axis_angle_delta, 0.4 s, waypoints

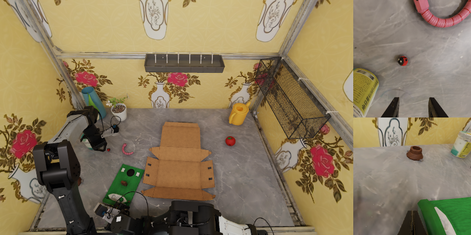R 123 273 45, 50 82 -30, 87 -47 17, 0. L 400 355 83, 1 -3 -100, -80 -60 1, 33. Camera -68 -16 845, 66 -2 -75, -2 -100 1

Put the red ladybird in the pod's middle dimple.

right position: 0.0 0.0 0.0
left position: 2.0 -0.4 -1.8; rotation: 0.91 -0.28 -0.30 1.7; gripper: 3.4
